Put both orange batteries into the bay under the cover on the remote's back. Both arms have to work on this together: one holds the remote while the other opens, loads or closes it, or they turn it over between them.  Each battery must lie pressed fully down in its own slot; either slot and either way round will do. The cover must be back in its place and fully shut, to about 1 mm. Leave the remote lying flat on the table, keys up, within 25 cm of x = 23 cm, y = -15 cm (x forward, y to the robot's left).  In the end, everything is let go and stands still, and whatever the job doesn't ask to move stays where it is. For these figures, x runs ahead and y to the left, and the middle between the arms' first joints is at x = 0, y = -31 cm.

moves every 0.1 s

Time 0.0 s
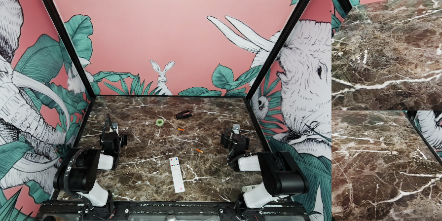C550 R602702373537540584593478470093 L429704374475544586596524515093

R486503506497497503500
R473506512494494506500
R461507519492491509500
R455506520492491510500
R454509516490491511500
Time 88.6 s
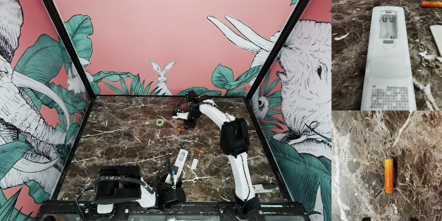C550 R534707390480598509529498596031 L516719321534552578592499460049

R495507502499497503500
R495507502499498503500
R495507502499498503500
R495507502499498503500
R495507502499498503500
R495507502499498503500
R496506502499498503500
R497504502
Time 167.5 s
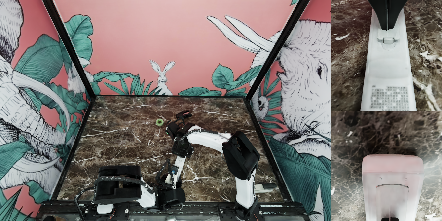C550 R525714344503600501593498465000 L516719321534552579592500460049

R509515505498501495500
R510516506498501495500
R508515505498501495500
R506514503498501495500
R504512502499500495500
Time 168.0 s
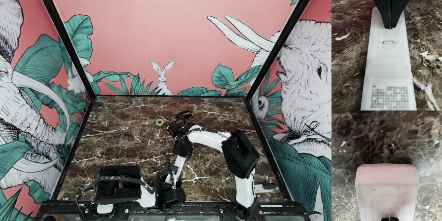C550 R526715346503600500593497463000 L516719321534552579592500460049

R504511502499500495500
R504511502499500495500
R504511502499500496500
R504511502499500496500
R504511502499500496500
R504511502499500496500
R504511502499500496500
R504511502499500496500
R504511502499500496500
R504511502500500496500
R504511502500500497500
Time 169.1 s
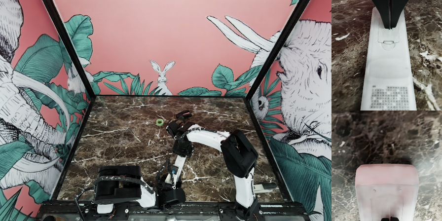C550 R526715346505600499593495464000 L516719321534552579592499460049

R504511502500500497500
R504511502500500497500
R501501502501500499490
R498492503502500502500
R499487502
R500483501501500501500
R499468499
R498454498503500501500
R498457498503500501500
R502452501502502504500
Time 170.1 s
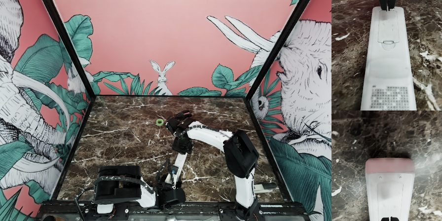C550 R526708347505600499593495464000 L516719321534552579592499460049

R505447504501503506500
R503452504501503506500
R509456512498505511500 L500487500
R513462517494506515500 L500473501
R513467517494505516500 L500469501
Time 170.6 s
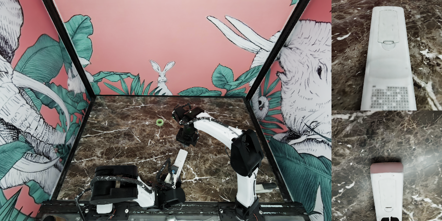C550 R530697354497600496590501456000 L515718320534555577591502459049

R514467519495505518500 L503462503501498496490
R512468516495503519500 L507456507503496492490
R509468515496502520500 L510452509504495488490
R512466517498503521500 L513449512504492482490
R514468516499502521500 L515449515504490478490
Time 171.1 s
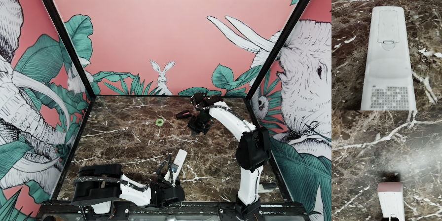C550 R540689364478597494583515447000 L514712319533558574590503457049

R513468514500501520500 L515450516504489476490
R512464516503500522500 L515448519504486471490
R511460516505500524500 L515446521504485467490
R504467509505498520500 L516449519505486469490
R499466508506497521500 L516445521505485466490
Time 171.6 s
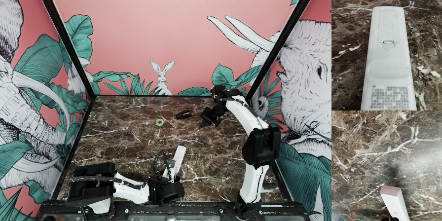C550 R550681373459591498575533442000 L514708321535556575593490465049

R495463508507495523500 L516441522505484462490
R490458509509493526514 L515435525505482458490
R488458510510492527509 L514432526505482456490
R481463505509490527515 L511432526505481456490
R473466502509487527507 L508432526505481455490
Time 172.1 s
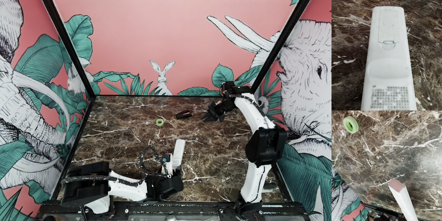C550 R550672377439579503567554450014 L516700326539548578591464477049

R467466499509485527516 L505431525505481455490
R463465498511484527511 L502430525506481455490
R458465495511483527517 L498430525506481455490
R453466492512482527511 L495431525506481455490
R448465488513480528516 L492432524505481455490
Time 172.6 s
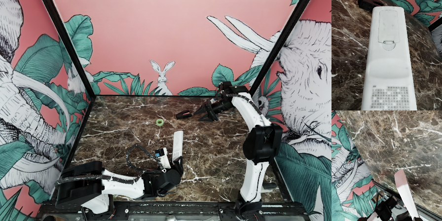C550 R540667377421562496559573465040 L517689331542537583576436490049

R446464485514480528511 L490433523505482455490
R449463482514480529517 L487432522505482455490
R452463480514481529511 L485432521506482455490
R455464477513481529516 L483432520506483455490
R457466475512481529511 L481433520506483455490
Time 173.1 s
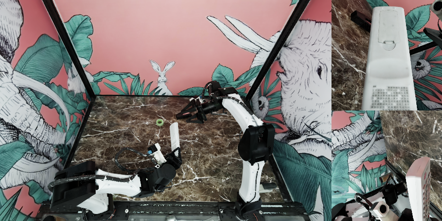C550 R523660372410542485544589488066 L515679336541524588553415499049

R462470474510482529516 L479433519506484455490
R466473474509483528511 L477432517506484454490
R475486479506488523506 L475433515506485454490
R483494484505491519500 L474435514506486456490
R490495489503494514500 L476443511506488462490
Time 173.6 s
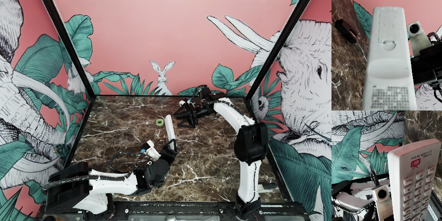C550 R514660366407526474527596498079 L511668341537512592523403503049

R492485492505496512500 L477447510506489464490
R493483493504496511500 L478451508506490466490
R494483492502497510500 L478453508506490467490
R494481491501497509500 L480458506507491471490
R494482491501497509500 L481463505507492474490
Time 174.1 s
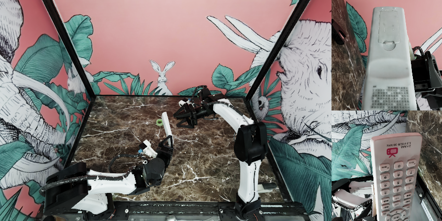C550 R514661367406524474524597502079 L508665343535505594506400503049

R494481490500497508500 L483468505506492477490
R495481490499497508500 L484472505506492478490
R495480490499497508500 L486474505506492479490
R495480490499497508500 L486473504506493481490
R495481489499497508500 L486469504506493481490
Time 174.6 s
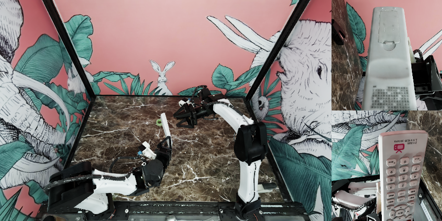C550 R514661367406524474524597503079 L507667343534504594502400503049

R495481490499497508500 L486465504506493481490
R495481490499497508500 L487466504505493482490
R495481489499497508500 L487467504505493482490
R495481490499497508500 L487467504505493483490
R495481490499497508500 L487467504505493483490
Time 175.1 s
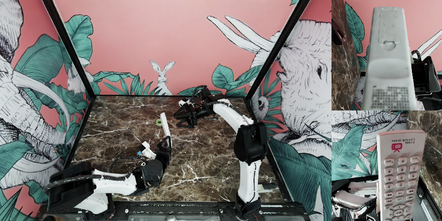C550 R514661367406523474524597503079 L507666343533503594500400503049

R495481490499497508500 L487467504505494483490
R495481490499497508500 L487467504505494483490
R495481490499497508500 L487467504505494483490
R495482490499497507500 L488467504505494483490
R497485492500498505500 L488467503505494484490
R499488494500499503500 L488467503506494484490
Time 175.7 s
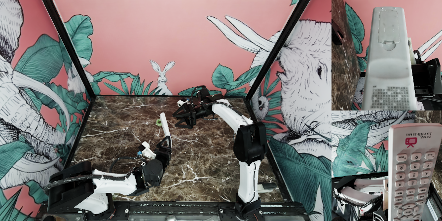C550 R512659365406519472519598501079 L507666343533503594500400503049

R500490496 L488467503506494484490
R501490496 L488467503506494484490
R501490496 L488467503506494484490
R501491496 L488468503505494484490
R501491496 L489469503505495485490
